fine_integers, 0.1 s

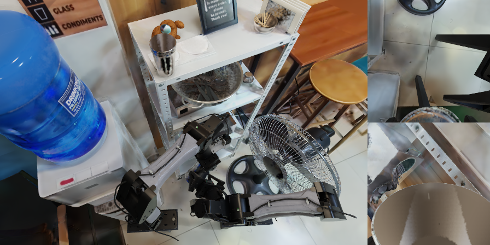R 141 -13 -372, 83 32 -46, 3 79 61, 92. L 187 -45 -338, -8 -25 -96, -87 -45 19, 62. Camera -83 47 458, 50 0 -87, -5 -100 -2
14128,-1349,-37182,4155,20767,6909,9162,18684,-4507,-33834,24746,-14741,894,6248

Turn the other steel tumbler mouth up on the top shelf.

14617,-179,-36950,4025,20908,7467,9200,18684,-4508,-33833,24746,-14741,895,5214
